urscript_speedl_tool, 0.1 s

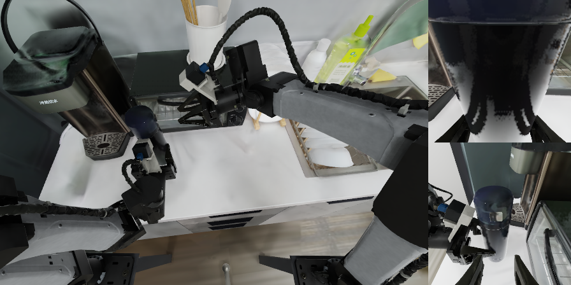R -81 334 287, -95 29 -14, -15 0 99, 36. L -174 448 251, -14 12 98, 99 -1 15, 64. Camera 563, -1 85 52, 100 1 0

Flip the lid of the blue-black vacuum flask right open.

speedl(in_tool([-0.016, 0.001, 0.012, 0.00, 0.00, 0.00]), a=5) # right
rq_move(158) # right
speedl(in_tool([0.000, 0.000, 0.000, 0.00, 0.00, 0.00]), a=5) # left
rq_move(120) # left
